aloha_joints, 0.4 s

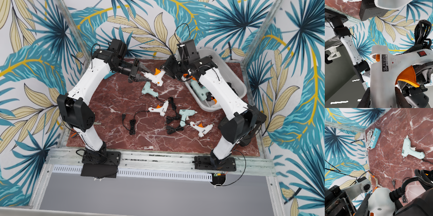R joints 33 96 104 -48 -18 59, 363 -8 327, 42 66 -62, -11 -64 -76, 28. L joints -16 99 101 -67 73 -95, 302 49 344, -15 -95 -27, 91 -24 34, 29. Camera -188 -31 951, 48 2 -88, 5 -100 0
[-0.281, 1.732, 1.765, -1.162, 1.267, -1.655, 0.32, 0.584, 1.684, 1.809, -0.831, -0.312, 1.037, 0.31]

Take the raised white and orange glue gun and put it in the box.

[-0.281, 1.732, 1.765, -1.161, 1.269, -1.654, 0.63, 0.584, 1.684, 1.809, -0.831, -0.309, 1.037, 0.00]
